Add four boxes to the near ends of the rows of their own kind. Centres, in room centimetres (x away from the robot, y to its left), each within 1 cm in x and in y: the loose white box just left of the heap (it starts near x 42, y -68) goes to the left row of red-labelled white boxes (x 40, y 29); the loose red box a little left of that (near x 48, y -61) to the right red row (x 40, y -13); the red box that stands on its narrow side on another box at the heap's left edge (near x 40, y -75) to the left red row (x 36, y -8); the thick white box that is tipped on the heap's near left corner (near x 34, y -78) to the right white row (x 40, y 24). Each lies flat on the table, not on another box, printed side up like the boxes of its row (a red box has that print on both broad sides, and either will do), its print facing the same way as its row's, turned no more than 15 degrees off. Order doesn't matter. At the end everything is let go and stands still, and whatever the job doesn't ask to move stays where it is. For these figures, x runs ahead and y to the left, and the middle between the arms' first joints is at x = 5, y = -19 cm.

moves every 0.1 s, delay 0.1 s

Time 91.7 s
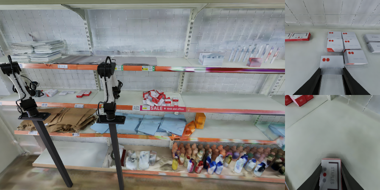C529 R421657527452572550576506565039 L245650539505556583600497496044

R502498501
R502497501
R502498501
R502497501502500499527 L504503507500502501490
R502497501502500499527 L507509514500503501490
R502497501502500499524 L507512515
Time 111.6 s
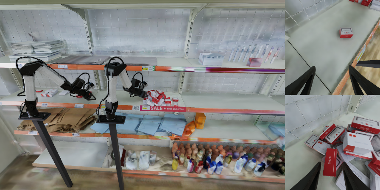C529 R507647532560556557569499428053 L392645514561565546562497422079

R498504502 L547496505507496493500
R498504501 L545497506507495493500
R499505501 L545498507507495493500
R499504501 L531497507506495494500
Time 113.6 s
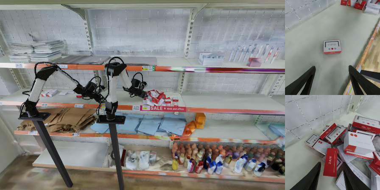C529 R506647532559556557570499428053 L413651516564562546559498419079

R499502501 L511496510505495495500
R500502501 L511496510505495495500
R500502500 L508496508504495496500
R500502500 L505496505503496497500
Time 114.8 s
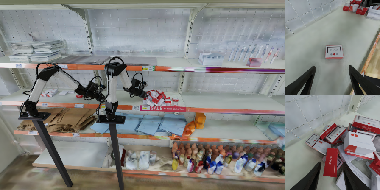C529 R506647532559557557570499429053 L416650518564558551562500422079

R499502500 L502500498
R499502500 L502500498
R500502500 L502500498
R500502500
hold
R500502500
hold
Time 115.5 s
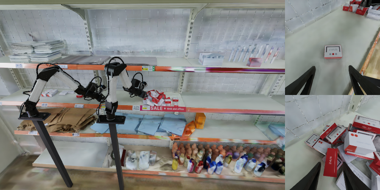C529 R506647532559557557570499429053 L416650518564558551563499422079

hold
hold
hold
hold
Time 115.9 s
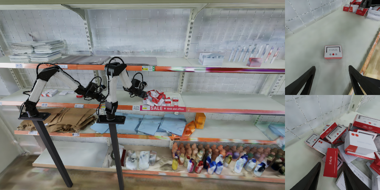C529 R506648532559557557570499429053 L416650518564557551563499422079

L503502502
L506503503500499500500
L509504504
L508505504500498500500
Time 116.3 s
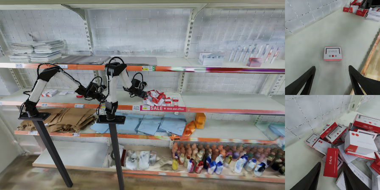C529 R506648532559557557570499429053 L418651519564556552563499423079

L508507505
L507510506
L504509504
L502509504
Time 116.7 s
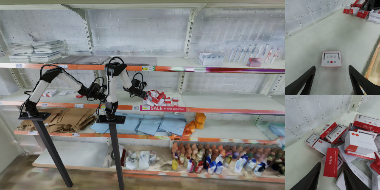C529 R506648532559557557570499429053 L422652521564555553564499423079

L501508505
L503508506
L500508505
L500508506
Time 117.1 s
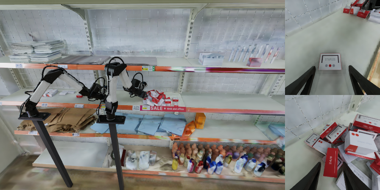C529 R506648532559557557570499429053 L424653521565555553564498423079

L500509506
L500508505
L498508503499500503500
L496507503499500503500
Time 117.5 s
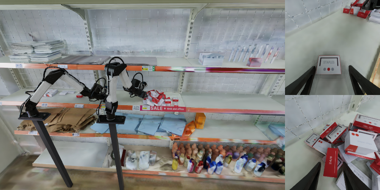C529 R506648532559557557570499429053 L425654522565555553564498423079

L496506502499500503500
L495506502499500503500
L495507502499500503500
L495506502499500503500
L495506502499500503500
L495507502499500503500
L495506502499500503500
L495506502499500503500
L495506502499500503500
L495506502499500503500
L495506502499500503500
L495506502499500503500
L495506502499500503500
L495506501499500503500
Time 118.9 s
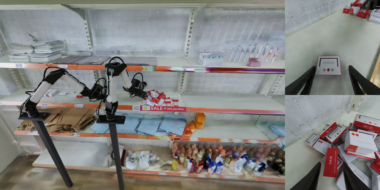C529 R506648532559557557570499429053 L425654522565555553564498423079

L496505501
L497504500
L498503499
L499503499
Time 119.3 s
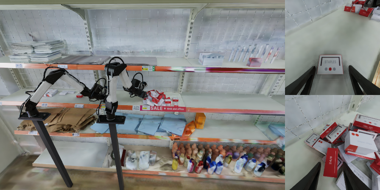C529 R506648532559557557570499429053 L425655522564556553565499424079

L499503500
L499502499
L499502499
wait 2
R500500500500501500460 L499501500500501501460
R500500500500501500460 L499501500500501501460
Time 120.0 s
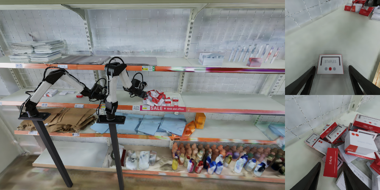C529 R506648532559557557570499429034 L424655522563556553565499424059

R500500500500501500467 L499501499500501501460
R500500500500500500483 L500501499500501501460
R500500500500500500483 L499501499500501501460
R500500500500500500483 L499501499500501501460
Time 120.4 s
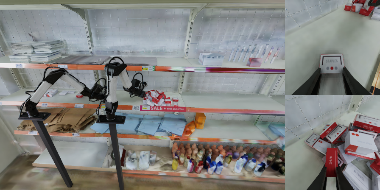C529 R506648532559557557570499429018 L424655523563556553565499424047

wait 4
R499492498 L497493497
R497484497 L495485495
R484476496502498505490 L482477493499497501490
R471469496504496509490 L469469491498493502490
R461471498507494513490 L457467491498487502490
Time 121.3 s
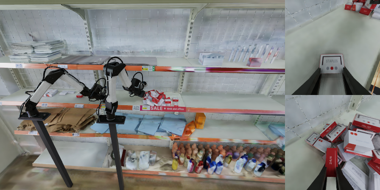C529 R504644531557559557571500430018 L420655521561559552565500424047

R455482499507493517490 L455465494499483499490
R457497496505494519490 L460468497500482497490
R456505494503494521490 L458475497500481497490
R454506493504493521490 L455478497500480497490
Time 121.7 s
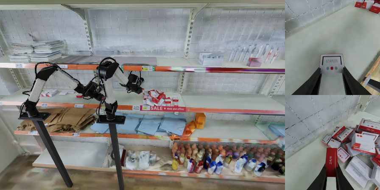C529 R494637532545561565575514435018 L408649521551562560575501434046

R456504493504493520490 L457480496500481497490
R455503494504493520490 L456480497501481496490
R454502495504492521490 L455480497503480496490
R457503494504493519490 L457482497503481496490
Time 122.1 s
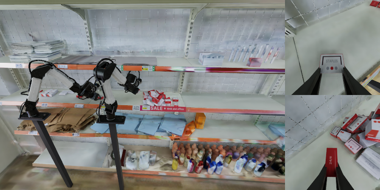C529 R483637532529565570576529441018 L394648521540564566585502447046

R455503493503492520490 L456483498503480496490
R454503493503492520490 L454484499504480496490
R456502494503492519490 L455485500504481496490
R455502493503491520490 L453487501505481496490
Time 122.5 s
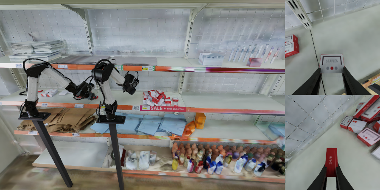C529 R472637532513567573574543448018 L382648520528563572592502462046

R454502492502491520490 L451488504506480496490
R457501492502491519490 L453488504506481496490
R454500491501490520490 L453490508506480496490
R452500491501489520490 L450492513507479496490
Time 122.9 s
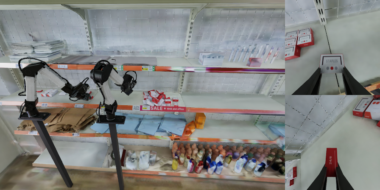C529 R462638531496566575571555455018 L371648520519561577597502475046

R456500490501490519490 L453493514507481497490
R452500489500489520490 L460496518507484497490
R449499488500487522490 L469496523507487496490
R457499489500489518490 L479493520507490495490
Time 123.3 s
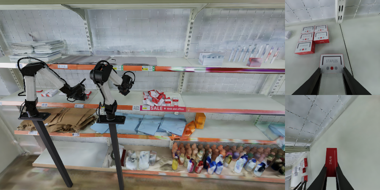C529 R451638531478564574565566463018 L359651525506561579599504489046

R455498487500488519490 L488494519506493495490
R452497486500487520490 L494497516506497497490
R459497487500489517490 L495499512505498498490
R457495487501487517490 L496499508504498499490
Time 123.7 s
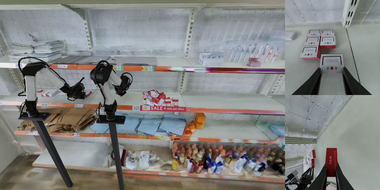C529 R439638528460560569558575469018 L357651531504558581600501494046

R455493488501485518490 L497498502503499499490
R462493490502487515490 L498497501503499499490
R460494488501486516490 L498498501503499499490
R457494485500484518490 L498498501503499499490
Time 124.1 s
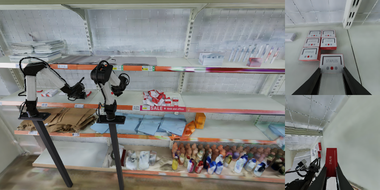C529 R429636527446554565552582476018 L357651531504558581600501494046

R463496486500487515490 L497498501503499499490
R461494484500485516490 L497497501503499499490
R459492483501483517490 L497497501503499499490
R452490480501479518490 L497498500503499499490
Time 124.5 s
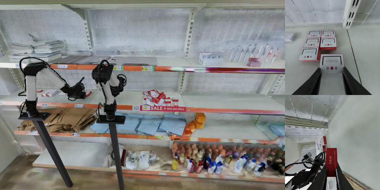C529 R419635524431546556544588482018 L357651532504558582600501494046

R450489478501477519490 L497498500503499499490
R464490482501483515490 L497498500503499499490
R469489482501484514490 L496498500
R472489482501485513490 L496498500
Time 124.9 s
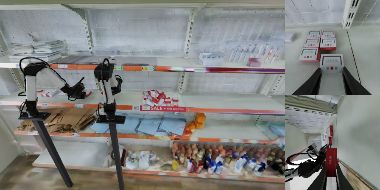C529 R407633521417536543535593490018 L357651532505557582600501494046

R471490481501485512490 L496498500
R479492483501488510490 L496498500
R482492484501490509490 L496499500
R484493484500490508490 L496498500
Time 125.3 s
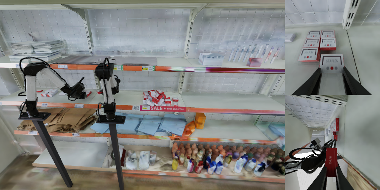C529 R401631519411529534529596495018 L357651532505557582600501494046

R483495483500490507490 L496498500
R485495484499490507490 L496499500
R488495485499492506490 L496499500
R489496486499492506490 L496499500
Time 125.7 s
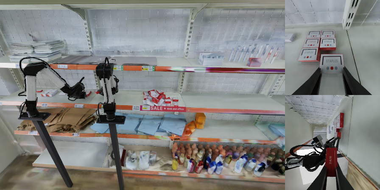C529 R397630517407525528525597498018 L357651532505557582600500494046

R489495486500492506490 L496498500
R489496485500491506490 L496499500
R491496486500493505490 L496499500
R493496487499494504490 L496499500
